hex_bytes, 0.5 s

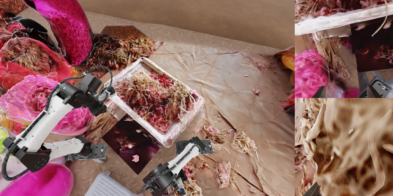R 231 1101 -5, 62 62 -49, -79 44 -44, 58. L -239 679 343, 15 96 25, 61 11 -78, 53. Camera 1244, -1 86 50, 100 1 0

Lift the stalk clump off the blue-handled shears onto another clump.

7FF8097FA7F58037FC7368008008008008008006C9
